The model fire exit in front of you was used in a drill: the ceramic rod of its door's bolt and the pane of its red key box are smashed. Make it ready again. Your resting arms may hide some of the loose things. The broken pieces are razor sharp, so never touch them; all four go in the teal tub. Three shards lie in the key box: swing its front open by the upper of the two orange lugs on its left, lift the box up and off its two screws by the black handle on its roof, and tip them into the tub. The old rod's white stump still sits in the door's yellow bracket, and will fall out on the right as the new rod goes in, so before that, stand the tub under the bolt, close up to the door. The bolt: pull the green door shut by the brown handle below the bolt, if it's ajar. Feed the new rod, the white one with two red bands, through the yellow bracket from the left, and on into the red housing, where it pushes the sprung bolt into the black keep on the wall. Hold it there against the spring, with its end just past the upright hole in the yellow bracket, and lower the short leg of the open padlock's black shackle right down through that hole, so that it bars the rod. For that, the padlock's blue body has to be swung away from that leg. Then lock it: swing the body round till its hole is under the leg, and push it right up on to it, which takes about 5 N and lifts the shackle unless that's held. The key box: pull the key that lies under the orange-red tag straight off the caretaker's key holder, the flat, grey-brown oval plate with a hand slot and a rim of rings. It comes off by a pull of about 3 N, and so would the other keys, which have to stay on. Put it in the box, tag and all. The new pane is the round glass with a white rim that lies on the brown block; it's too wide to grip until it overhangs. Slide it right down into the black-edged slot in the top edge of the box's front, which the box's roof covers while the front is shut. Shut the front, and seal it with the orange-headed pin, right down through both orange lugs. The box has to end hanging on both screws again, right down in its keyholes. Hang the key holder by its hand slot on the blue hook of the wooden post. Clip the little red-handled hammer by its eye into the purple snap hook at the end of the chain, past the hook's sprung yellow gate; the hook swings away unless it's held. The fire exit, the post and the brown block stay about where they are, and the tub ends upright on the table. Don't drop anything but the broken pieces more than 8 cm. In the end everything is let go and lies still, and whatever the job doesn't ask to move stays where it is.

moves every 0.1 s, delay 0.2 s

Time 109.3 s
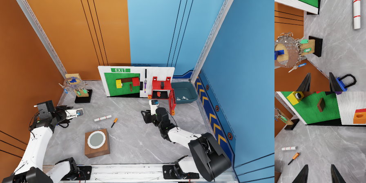C550 R506692366441542569580546540040 L398677359512570571509570429032

R472501479485485511500 L513512460477493501500
R476501483487488509500 L510509467482494501500
R474503482486486510500 L511511462480493501500
R471506478484485510500 L511514458477492502500
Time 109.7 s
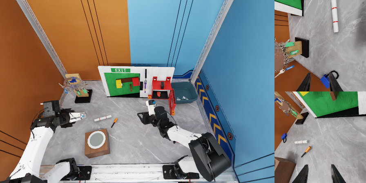C550 R500691361430543557570557543040 L404680351511581557509556418032

R476505481486487508500 L509509465482493502500
R474503480485486509500 L510509462480493502500
R472502479484485510500 L510512458477492502500
R476502482486488509500 L508510465481494502500
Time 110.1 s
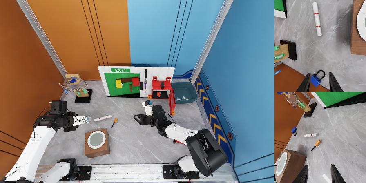C550 R494693357421543543560567544040 L409683342509590543511542410032

R475503479485486509500 L509510461479493502500
R473502477484485511500 L510511457477492503500
R477500482487487509500 L509508464481494503500
R475499480487486510500 L509509461479493503500
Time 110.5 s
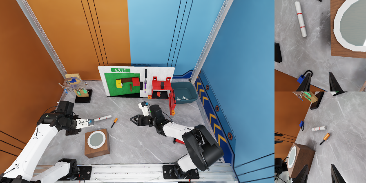C550 R487694352413542527550577540040 L414686333508596525512524404032

R473496479486485512500 L509509457477492504500
R476495484489487510500 L507507463480494503500
R474497481487485511500 L501503473486494503500
R473495479486484512500 L495500482492494502500
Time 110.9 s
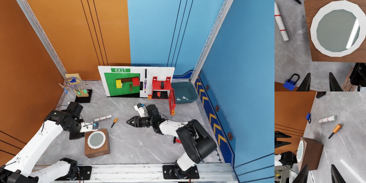C550 R480696347408537510538586533040 L420689324505600506514505401032

R468496475484481514500 L496498487495496502500
R467497472483480514500 L496498488496498502500
R468495472482480515500 L496498489496498501500
R468493473482480516500 L496498491497499501500
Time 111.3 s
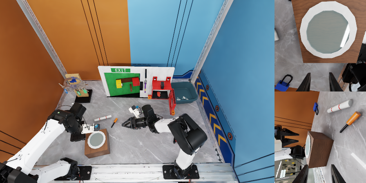C550 R471698341404527490524594523040 L419689323504600503518503402032

R470492474483480515500 L497499493
R473491475485482514500 L499499496
R480489479489485512500
R484491484492489510500
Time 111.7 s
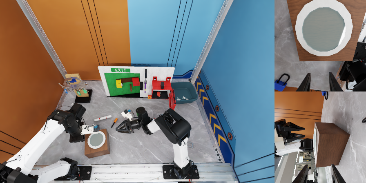C550 R461699334405512471510599508040 L419689320504600501518500402032

R487495488495492507500
R489499491497494505500
R491502492497495503500
R492504493497496502500
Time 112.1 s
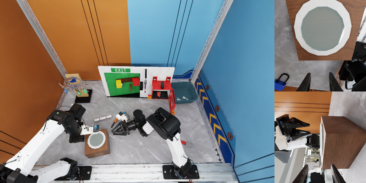C550 R457698332407503463502600504040 L419689320504600501518500402032

R492506493497497501500
R492507493497497501500
R492508493497497501500
R494507495
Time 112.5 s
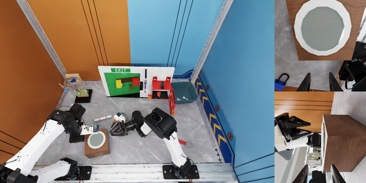C550 R455698330408501461500600502040 L419689320504600501518500402032

R497505496
R499504497
R499504497
R499505497
